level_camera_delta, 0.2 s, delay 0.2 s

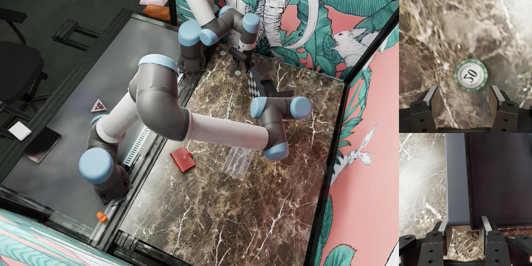R 313 1021 624, -11 89 45, 98 4 17, 28. L 225 1093 952, 0 100 -1, -73 0 68, 49. Camera 1135, 0 89 46, 100 0 0

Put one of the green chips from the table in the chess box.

R500500500500500500501 L498503500500500500501
